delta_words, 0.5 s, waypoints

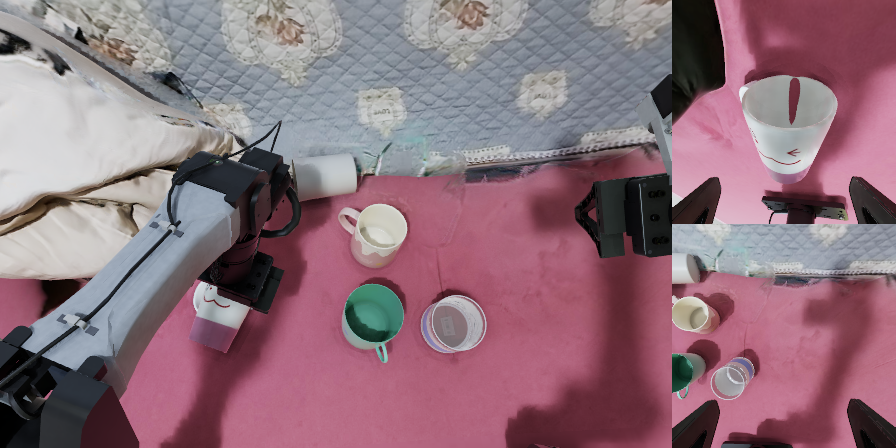R 298 397 189, -1 89 46, 99 -5 12, 91. L -161 610 159, -27 95 -16, 93 21 -31, 92. Camera 744, 0 92 40, 100 0 0

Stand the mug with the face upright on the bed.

R left 1 up 14 near 2 tipaway 3 ccw 1 open 1 L left 1 down 4 near 1 tipnear 1 tipleft 1
